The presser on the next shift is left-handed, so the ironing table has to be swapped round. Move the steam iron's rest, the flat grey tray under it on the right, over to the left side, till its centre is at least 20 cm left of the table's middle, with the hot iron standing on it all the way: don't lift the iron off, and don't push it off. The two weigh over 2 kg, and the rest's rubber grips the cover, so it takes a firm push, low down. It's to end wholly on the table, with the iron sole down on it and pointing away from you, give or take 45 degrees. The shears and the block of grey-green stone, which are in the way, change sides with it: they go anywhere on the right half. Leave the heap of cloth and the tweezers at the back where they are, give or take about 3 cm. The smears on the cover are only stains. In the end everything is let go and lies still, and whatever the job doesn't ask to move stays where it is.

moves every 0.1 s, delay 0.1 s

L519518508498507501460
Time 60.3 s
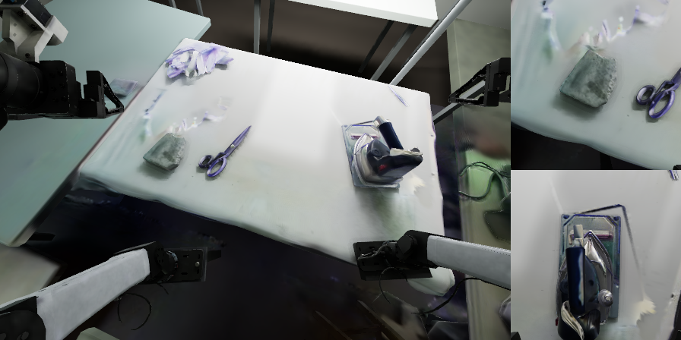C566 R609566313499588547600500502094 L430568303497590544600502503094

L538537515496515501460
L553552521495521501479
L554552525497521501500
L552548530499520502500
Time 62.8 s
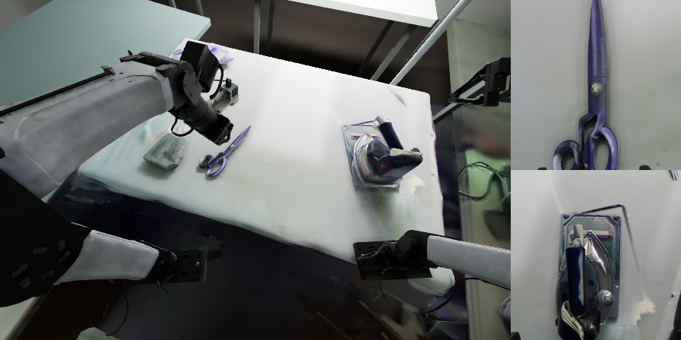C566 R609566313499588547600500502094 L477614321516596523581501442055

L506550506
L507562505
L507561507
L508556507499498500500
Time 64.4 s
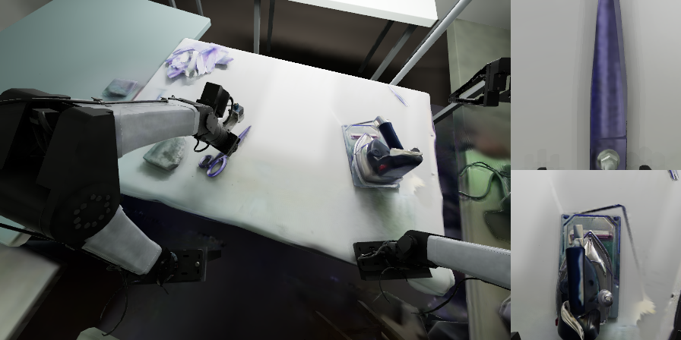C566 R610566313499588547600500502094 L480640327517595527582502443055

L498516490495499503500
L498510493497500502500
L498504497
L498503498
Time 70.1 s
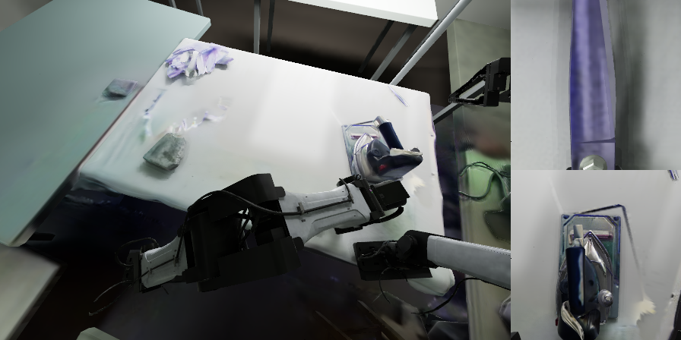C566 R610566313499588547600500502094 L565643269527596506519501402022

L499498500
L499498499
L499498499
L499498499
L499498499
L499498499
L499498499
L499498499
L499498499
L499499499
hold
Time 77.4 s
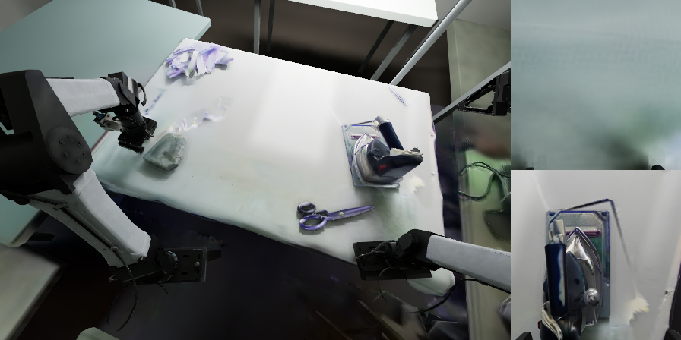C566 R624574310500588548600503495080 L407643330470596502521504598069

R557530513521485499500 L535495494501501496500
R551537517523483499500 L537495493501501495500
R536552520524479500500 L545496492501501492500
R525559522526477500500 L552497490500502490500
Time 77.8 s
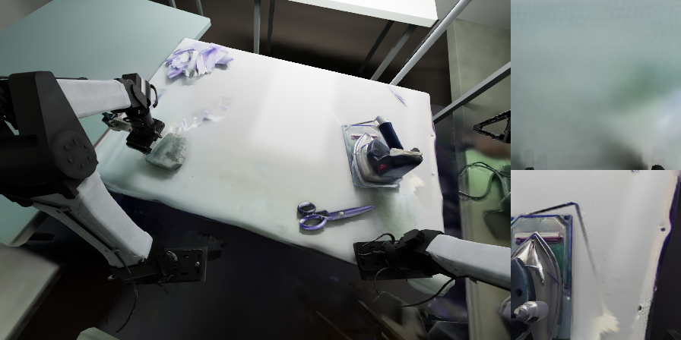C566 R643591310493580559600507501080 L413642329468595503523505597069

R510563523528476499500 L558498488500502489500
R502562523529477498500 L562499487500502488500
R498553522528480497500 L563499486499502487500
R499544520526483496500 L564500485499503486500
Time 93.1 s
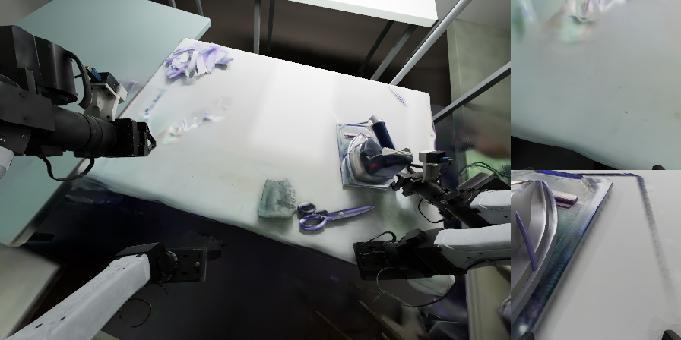C566 R626641311475549583596502527078 L436593299497592540600501504070

R462513484491496516500
R419514462485489535500
R378516441478482554500
R368514438477479555500
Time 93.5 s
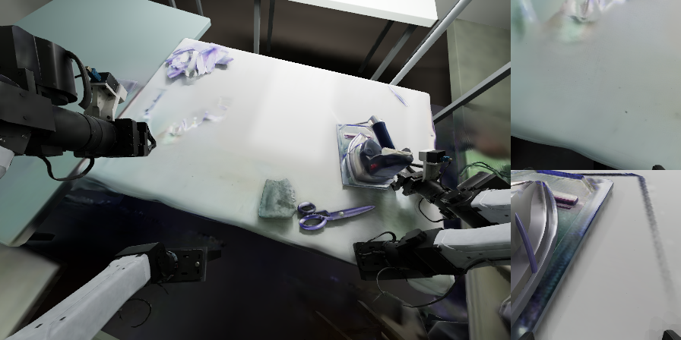C566 R626641311475550583596503528078 L436593299497592540600501504070

R358513433477477558500
R369515442479479548500
R500500500500500500500
R500500500500500500500
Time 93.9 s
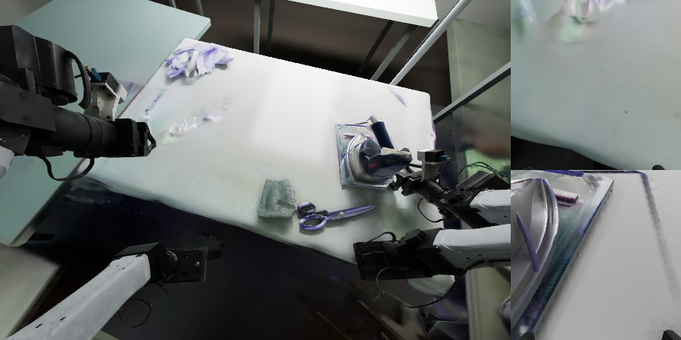C566 R625641311476552582596502527078 L436593299497592540600501504070

R493501496501497504500
R488501494500497504500
R488501493499498503500
R472506486496497510500
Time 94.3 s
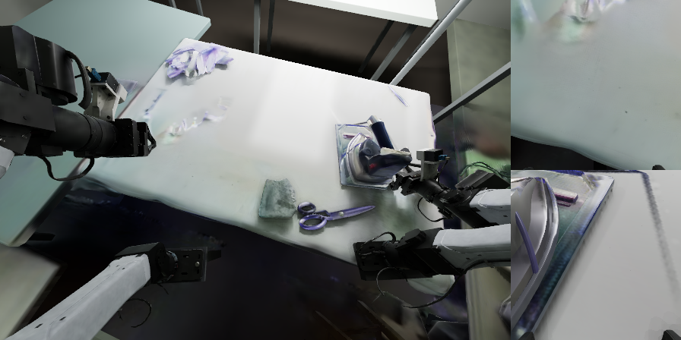C566 R625641311475552582596502528078 L436593299497592540600501504070

R455511479493496517500
R413514457485489536500
R371515437479480556500
R361514433479476558500
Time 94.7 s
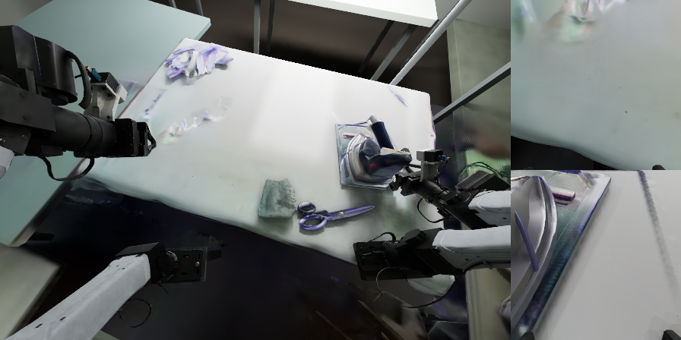C566 R625641310478553582597502525078 L436593299497592540600501504070

R352513429478473560500
R500500500500500500500
R500500500500500500500
R497502500501499503500
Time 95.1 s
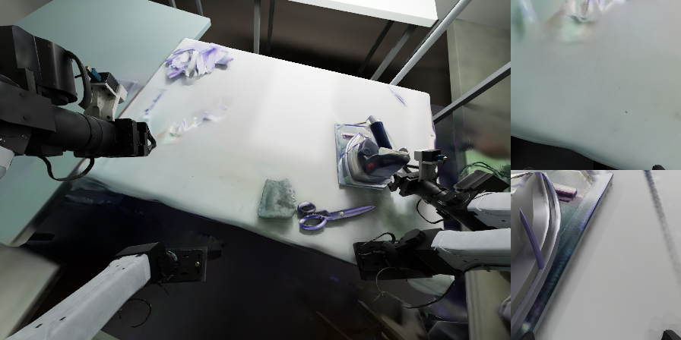C566 R624641310479555581597502524078 L436593299497592540600501504070

R493502498500498503500
R494502497499499503500
R476508489493497509500
R459514482487495516500
R416516458480487534500
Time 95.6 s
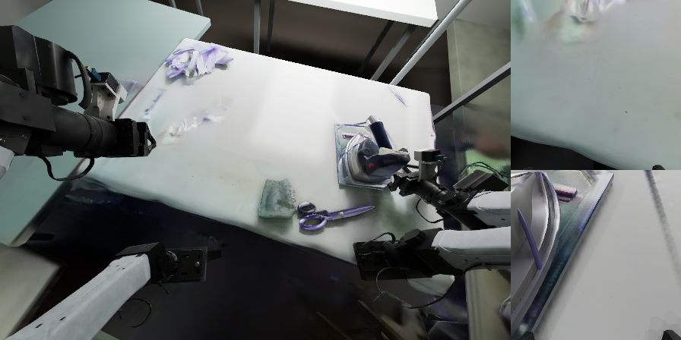C566 R624641310478555581597502525078 L436593299497592540600501504070

R372519435474479554500
R362519431475476557500
R355517427476474559500
R500500500500500500500
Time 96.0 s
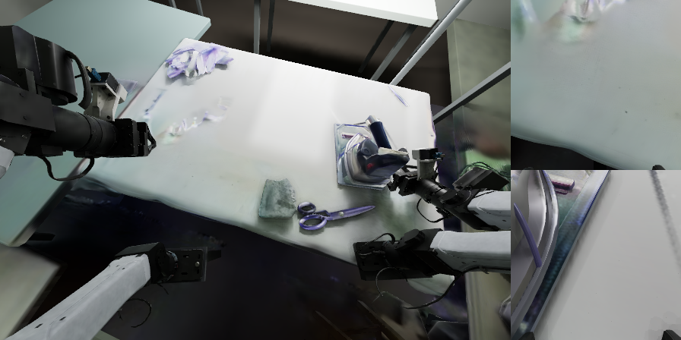C566 R623641309480559578597502523078 L436593299497592540600501504070

R500500500500500500500
R497502500500499503500
R493502499500498503500
R477508490498496509500
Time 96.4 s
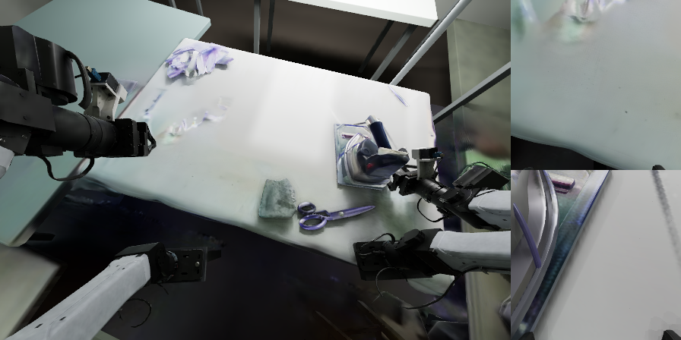C566 R623641310480560578597502523078 L436593299497592540600501504070

R460514483495494517500
R416518459488486536500
R374520436480478555500
R365518432479475556500
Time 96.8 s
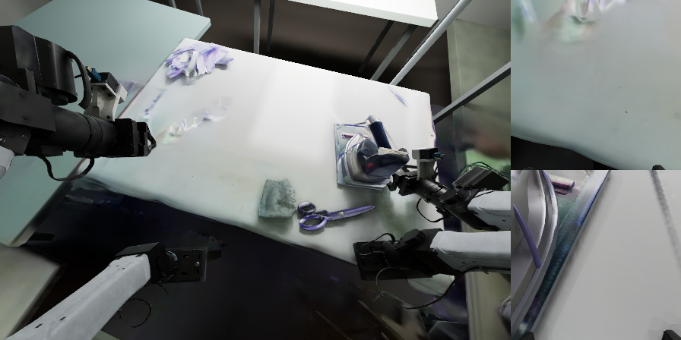C566 R623641310481559578597502522078 L436593299497592540600501504070

R355518427477473557500
R500500500500500500500
R500500500500500500500
R497501500501499503500
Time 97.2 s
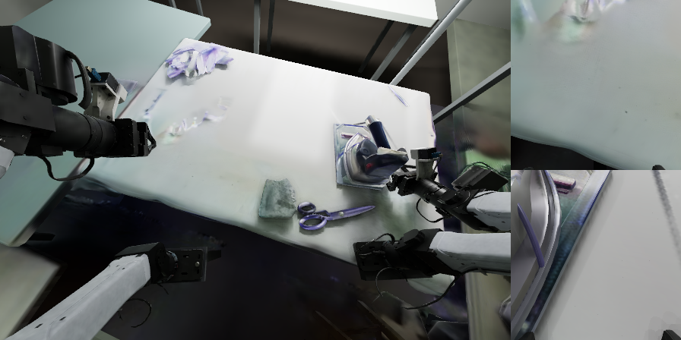C566 R622641309480560578597502523078 L436593299497592540600501504070

R494502498
R494502498
R477508490495497509500
R460514482490495515500
R416518457483486535500
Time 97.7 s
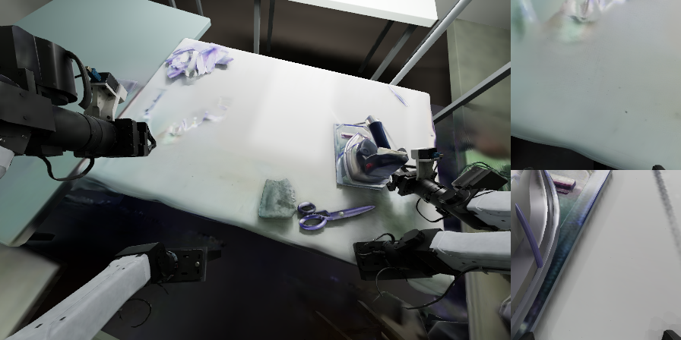C566 R622641309480560578597502523078 L436593299497592540600501504070

R374521433476478554500
R364520429475475555500
R356519426475473557500
R500500500500500500500
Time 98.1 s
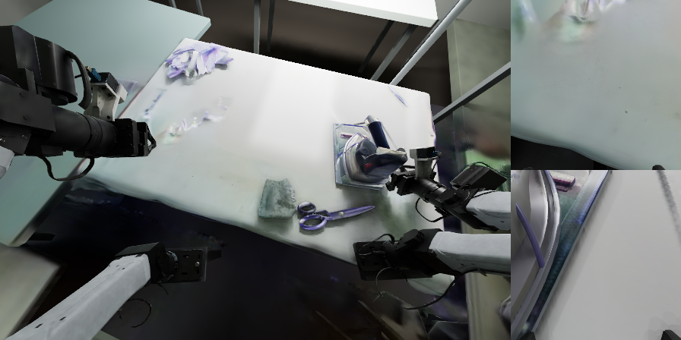C566 R621641309481562576598503522077 L436593299497592540600501504070

R500500500500500500500
R502501503
R498501500500498502500
R481508492497496510500
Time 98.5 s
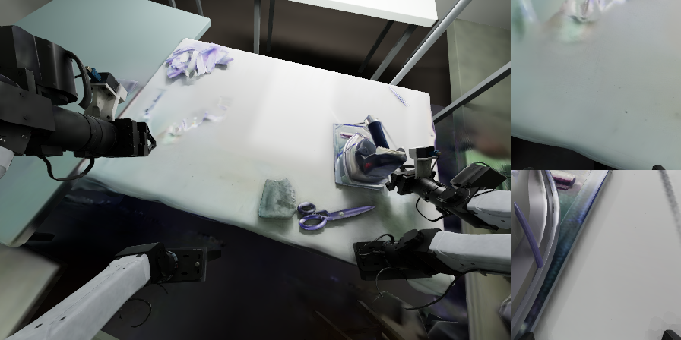C566 R621641310481562576597502523078 L436593299497592540600501504070

R462514482494494516500
R419518458486487535500
R378521433478479554500
R370519429477477555500
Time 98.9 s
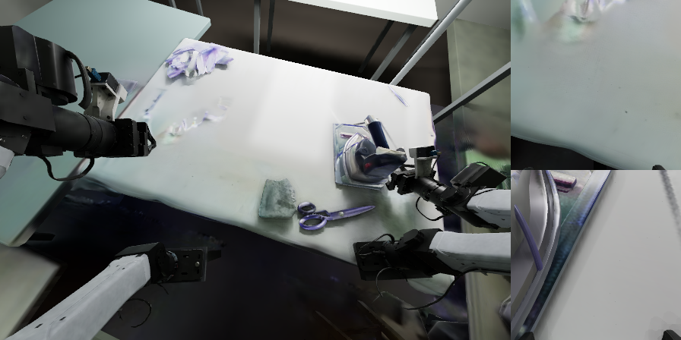C566 R621641310480562576597503523078 L436593299497592540600501504070

R361518425476474556500
R373519436479476546500
R389521448481479536500
R500500500500500500500
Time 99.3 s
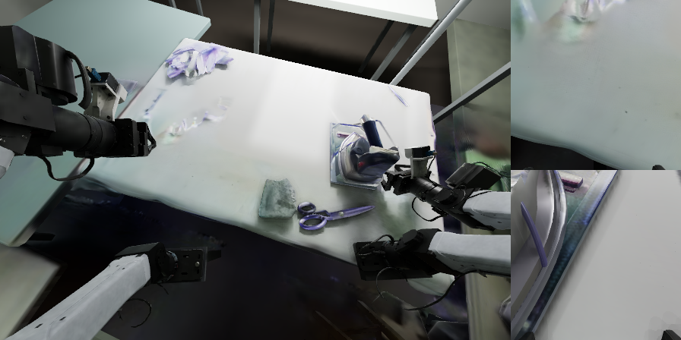C566 R617641310477561576597505525078 L436593299497592540600501504070

R500500500500500500500
R496502494500498503500
R491501493500497503500
R490502491499498503500
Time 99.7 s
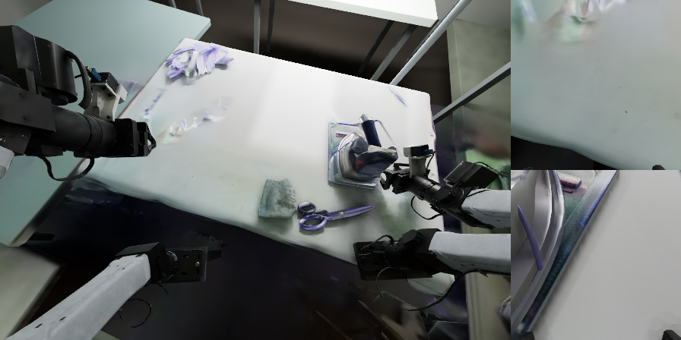C566 R616641310477561575596504526078 L436593299497592540600501504070

R475509484494499508500
R460515475488500512500
R422520450480490529500
R382525425473478548500
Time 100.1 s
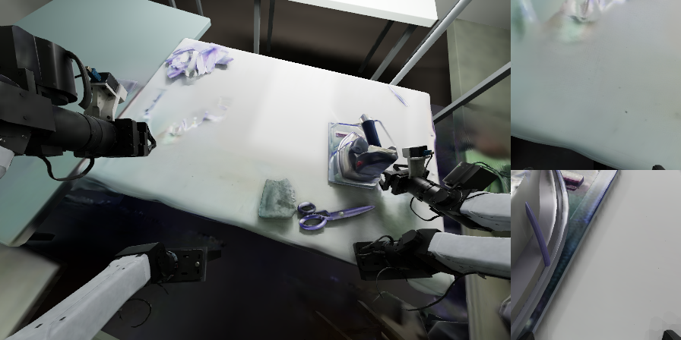C566 R616641309480563575597503523078 L436593299497592540600501504070

R373526424473473551500
R368524423473470550500
R500500500500500500500
R500500500500500500500
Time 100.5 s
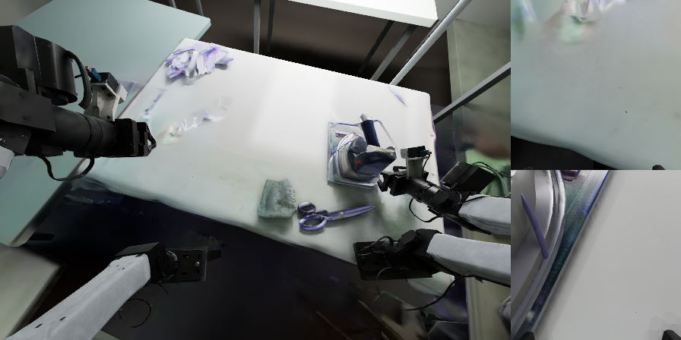C566 R615641308483566574598502520078 L436593299497592540600501504070

R498501501501498503500
R499499502501497502500
R504501501
R488507493495497508500
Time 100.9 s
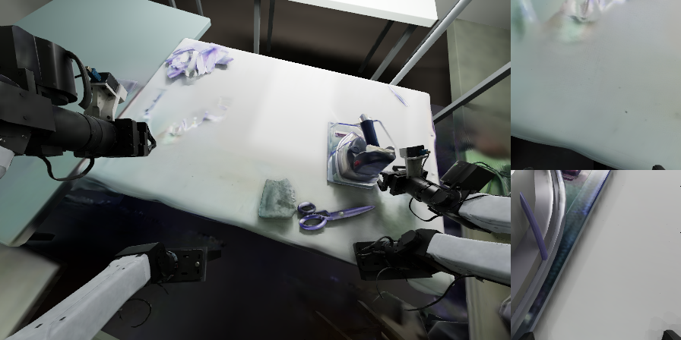C566 R615641308482566573598503522078 L436593299497592540600501504070

R470514483490496513500
R428520456482487530500
R392524431474478546500
R385524428474475546500
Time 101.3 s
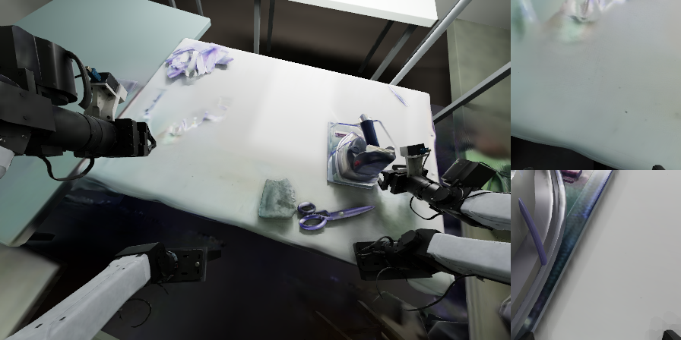C566 R615641309481567572597505522078 L436593299497592540600501504070

R379521429475472545500
R388521442479475537500
R500500500500500500500
R500500500500500500500
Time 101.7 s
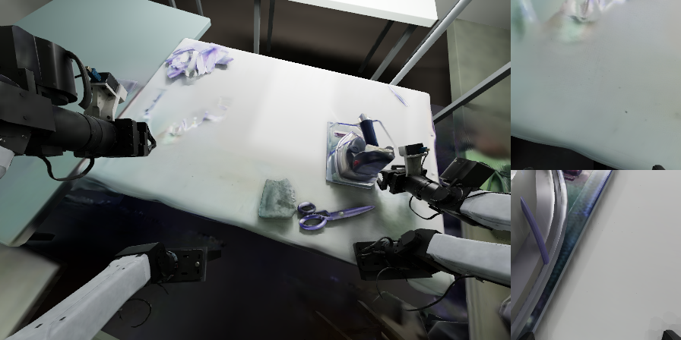C566 R617641309484568572598503519078 L436593299497592540600501504070

R480501496500495504500
R482501494500496504500
R488501493500499504500
R475508486497498509500
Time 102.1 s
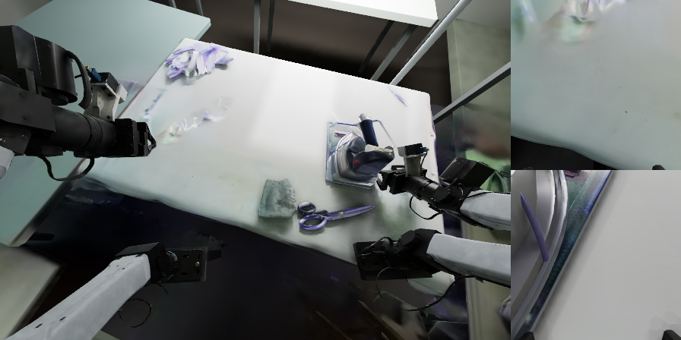C566 R614641309481568571597504523078 L436593299497592540600501504070

R460514478495498514500
R420519452487487531500
R382523429478475548500
R373524428477469549500
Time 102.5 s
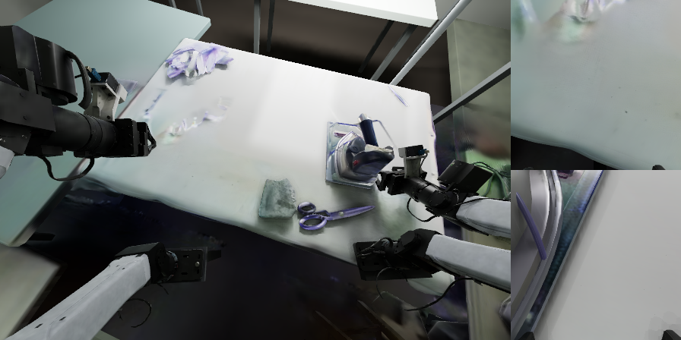C566 R613641308486567573599503517078 L436593299497592540600501504070

R370522429477466549500
R500500500500500500500
R500500500500500500500
R504500503
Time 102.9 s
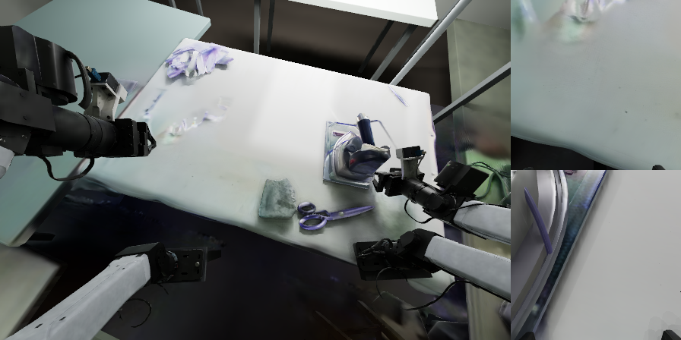C566 R612641307486569571599503516078 L436593299497592540600501504070

R500500501501498502500
R504501499
R488508491496497506500
R473514484492495510500
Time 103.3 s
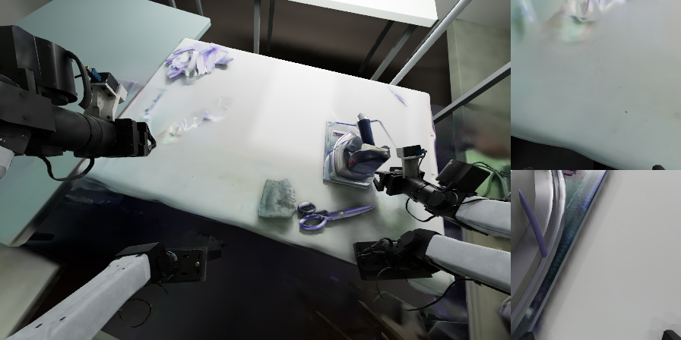C566 R612641307483568572598505518078 L436593299497592540600501504070

R434520459484484525500
R399525436476475541500
R392525435476472541500
R385524435476470541500
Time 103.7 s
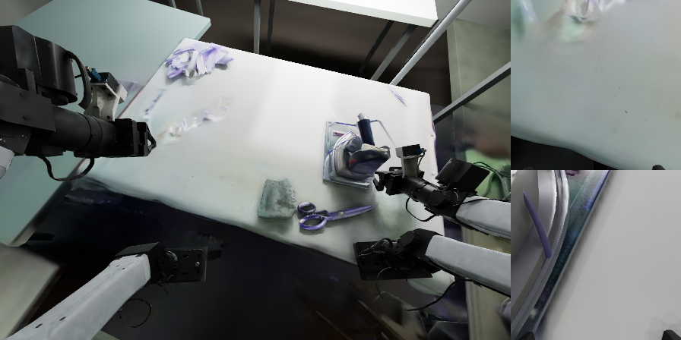C566 R611641307483569570598505519077 L436593299497592540600501504070

R397518451482474533500
R500500500500500500500
R500500500
R482502496500495502500
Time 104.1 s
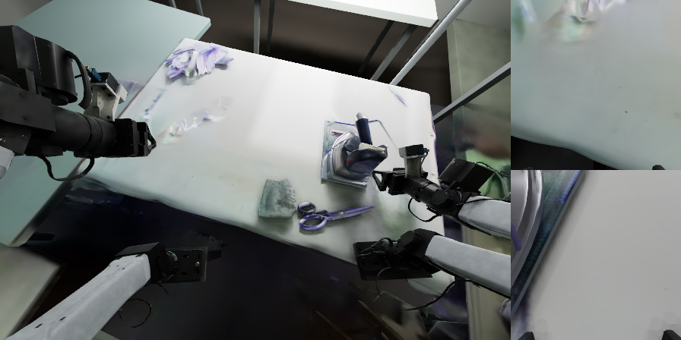C566 R613641307487571570599504515078 L436593299497592540600501504070

R489500495
R492501495
R480507489499499506500
R466513482497498511500
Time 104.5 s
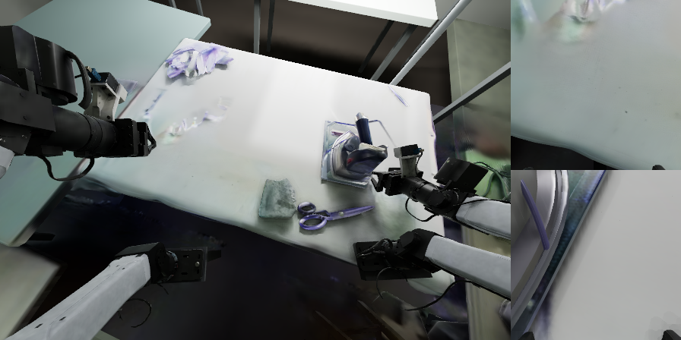C566 R610641307484571569598504519078 L436593299497592540600501504070

R431519459489487526500
R396524438480474541500
R388523439480469542500
R383521440480465541500
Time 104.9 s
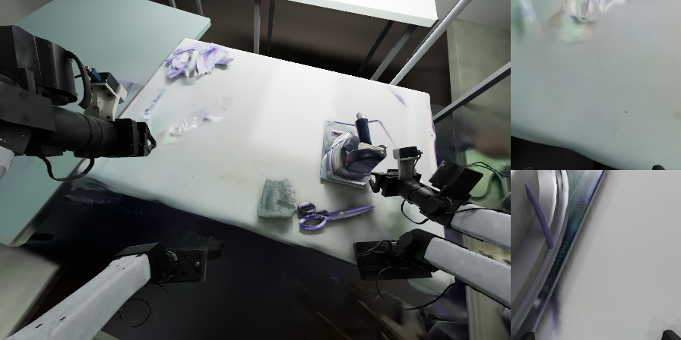C566 R608641306487569571599504514077 L436593299497592540600501504070

R500500500500500500500
R500500500500500500500
R478503500500491506500
R475503500500490507500
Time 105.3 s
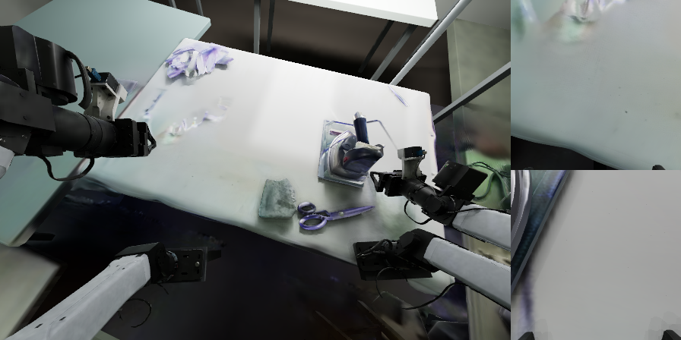C566 R611641305492571570599502510078 L436593299497592540600501504070

R497498497504498504500
R505496495506500503500
R507497503505500503500
R504498513504499501500
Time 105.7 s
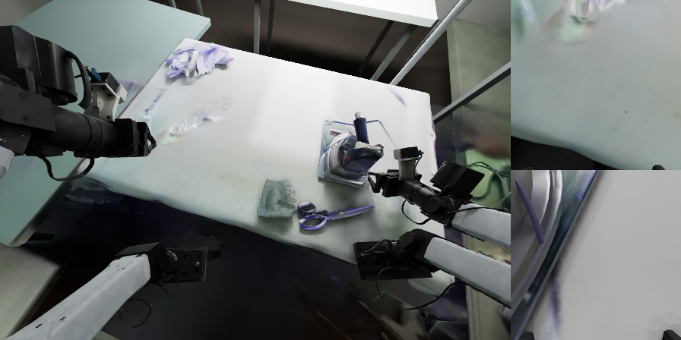C566 R610641305486569571599506513078 L436593299497592540600501504070

R499498520504498500500
R498497523504499500500
R493501513
R491502505
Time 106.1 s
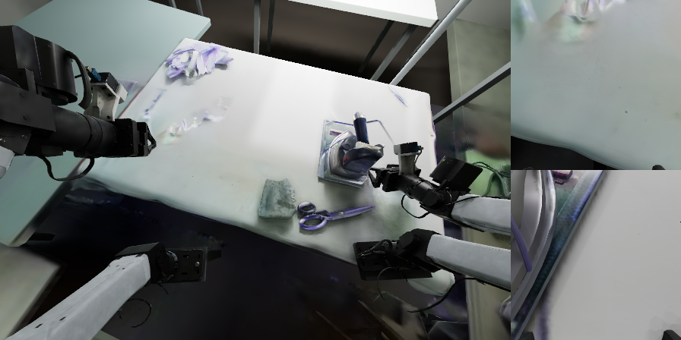C566 R610641311484567573598505516078 L436593299497592540600501504070

R478507491498498505500
R465512480495493510500
R430518457488480524500
R394523435480466538500
